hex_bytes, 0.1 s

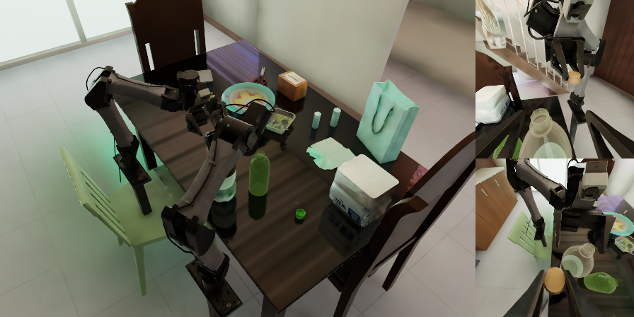R -75 648 705, -53 51 68, 79 2 61, 29. L -76 685 794, 44 -1 -90, -90 2 -44, 91. Camera 1038, 0 72 69, 100 0 0

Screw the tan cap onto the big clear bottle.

800800800800800800D6A7D0800801801813819012
